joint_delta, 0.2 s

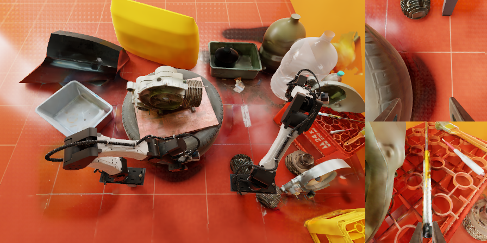R joints -25 138 102 -34 58 66, 397 -656 276, -19 -84 -50, -98 22 0, 12. L joints -73 76 33 -14 7 10, 71 14 273, 4 -54 -84, -100 -9 1, 56. Camera -177 8 1176, 46 3 -89, 7 -100 0

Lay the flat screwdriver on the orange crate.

R500501500491496500517 L500500500500500500499
